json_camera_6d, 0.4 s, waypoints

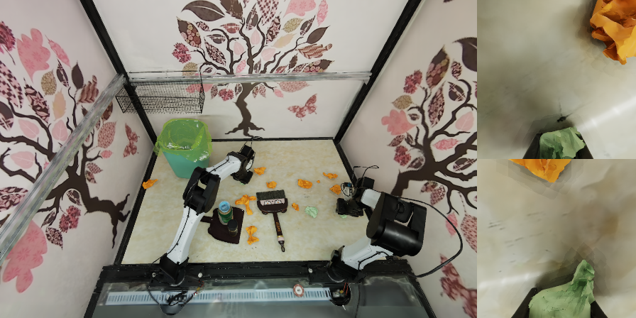R 494 247 916, 5 44 90, 99 12 -12, 38. L 27 112 1036, 14 44 88, 86 39 -33, 26. Camera 888, -1 -63 -77
{"right": {"position": [0.494, 0.247, 0.916], "rotation": [0.164, -0.889, 0.428, 0.985, 0.125, -0.119], "gripper": 0.038}, "left": {"position": [0.027, 0.112, 1.036], "rotation": [0.493, -0.806, 0.326, 0.858, 0.391, -0.332], "gripper": 0.026}}

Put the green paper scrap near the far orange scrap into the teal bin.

{"right": {"position": [0.486, 0.213, 0.860], "rotation": [0.170, -0.869, 0.465, 0.985, 0.130, -0.117], "gripper": 0.000}, "left": {"position": [0.020, 0.078, 0.979], "rotation": [0.497, -0.834, 0.239, 0.848, 0.407, -0.341], "gripper": 0.000}}
